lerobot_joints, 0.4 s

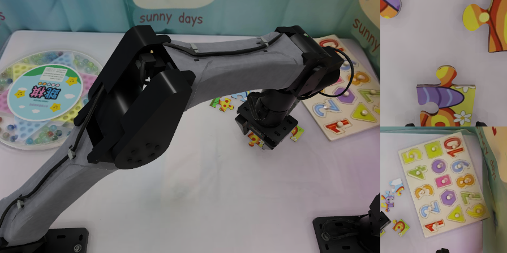R joints -14 76 99 -84 -5 -11, 273 -359 311, 48 -2 -87, -3 -100 0, 0. L joints -65 144 128 -73 1 -16, 208 -131 18, 0 -1 -100, -75 -66 0, 50. Camera -61 44 533, 50 -5 -86, -5 -100 3
{"right_j1.pos": -14.0, "right_j2.pos": 75.9, "right_j3.pos": 99.3, "right_j4.pos": -84.3, "right_j5.pos": -5.2, "right_j6.pos": -11.1, "right_grip.pos": 0, "left_j1.pos": -64.5, "left_j2.pos": 143.6, "left_j3.pos": 128.0, "left_j4.pos": -73.3, "left_j5.pos": 0.8, "left_j6.pos": -16.3, "left_grip.pos": 54}

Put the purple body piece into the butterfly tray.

{"right_j1.pos": -14.0, "right_j2.pos": 75.9, "right_j3.pos": 99.3, "right_j4.pos": -84.3, "right_j5.pos": -5.2, "right_j6.pos": -11.1, "right_grip.pos": 0, "left_j1.pos": -64.5, "left_j2.pos": 143.9, "left_j3.pos": 127.8, "left_j4.pos": -73.1, "left_j5.pos": 0.8, "left_j6.pos": -15.8, "left_grip.pos": 54}
